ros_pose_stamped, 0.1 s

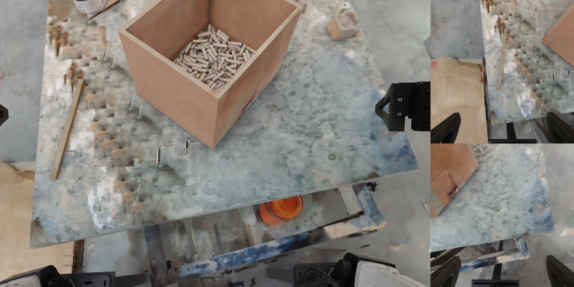R 268 -346 314, 46 2 -89, -1 -100 -3, 94. L 271 345 324, 49 -1 -87, 0 -100 1, 94. Camera 45 -10 741, 37 -4 -93, -4 -100 2
right_pose: {position: {x: 0.2682, y: -0.3455, z: 0.3136}, orientation: {x: -0.971, y: 0.009, z: -0.238, w: 0.011}}
right_gripper: {position: 0.0940}
left_pose: {position: {x: 0.2708, y: 0.3448, z: 0.3240}, orientation: {x: 0.968, y: 0.002, z: 0.253, w: 0.005}}
left_gripper: {position: 0.0940}

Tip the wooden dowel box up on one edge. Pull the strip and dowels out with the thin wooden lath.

right_pose: {position: {x: 0.2715, y: -0.3347, z: 0.3135}, orientation: {x: -0.970, y: -0.003, z: -0.242, w: 0.017}}
left_pose: {position: {x: 0.2722, y: 0.3459, z: 0.3139}, orientation: {x: 0.965, y: -0.002, z: 0.261, w: 0.005}}
left_gripper: {position: 0.0879}
